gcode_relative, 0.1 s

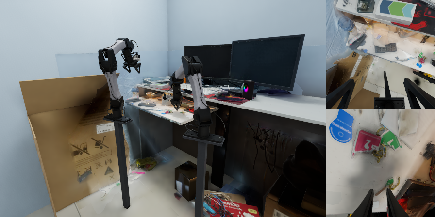R 311 -16 47, 21 4 -98, 98 2 22, 26. L 282 354 317, 48 2 -88, -2 -100 -3, 92. Camera -828 -527 450, 83 46 -31, 48 -88 -2

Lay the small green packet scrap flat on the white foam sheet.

T1 G91 G1 X5.4 Y-3.0 Z-1.5 A-0.3 B0.1 C-0.1 S25.7
T2 G91 G1 X0.0 Y0.0 Z0.0 A0.0 B0.0 C0.0 S92.0
